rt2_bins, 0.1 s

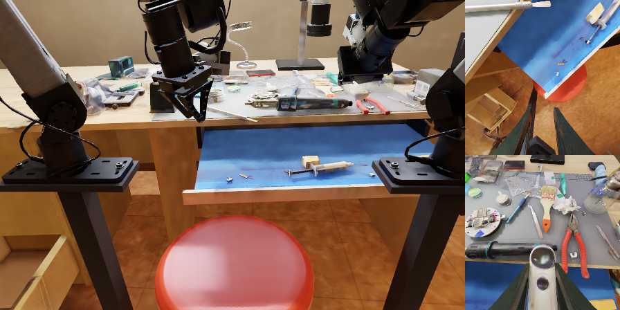R 287 -223 85, 73 9 -68, 12 -99 0, 36. L 122 112 68, 15 -18 -97, -66 -75 4, 34. Camera -414 1 270, 88 7 -48, 6 -100 -3

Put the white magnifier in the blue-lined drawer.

0 115 148 126 129 129 132 255 142 124 128 126 126 154 160
